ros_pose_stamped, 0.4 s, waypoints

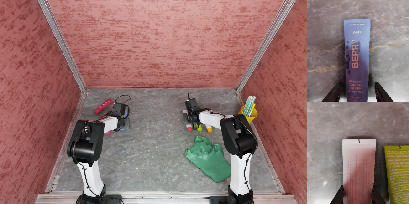R 469 -163 19, 48 2 -88, 4 -100 0, 36. L 431 252 19, 48 2 -88, 3 -100 0, 50. Camera -113 64 898, 64 0 -77, 0 -100 1
right_pose: {position: {x: 0.4685, y: -0.1633, z: 0.0186}, orientation: {x: -0.968, y: -0.019, z: -0.250, w: 0.006}}
right_gripper: {position: 0.0359}
left_pose: {position: {x: 0.4306, y: 0.2525, z: 0.0194}, orientation: {x: -0.968, y: -0.016, z: -0.250, w: 0.004}}
left_gripper: {position: 0.0499}

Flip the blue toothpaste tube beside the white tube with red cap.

right_gripper: {position: 0.0484}
left_pose: {position: {x: 0.4304, y: 0.2520, z: 0.0189}, orientation: {x: -0.968, y: -0.016, z: -0.250, w: 0.003}}
left_gripper: {position: 0.0000}
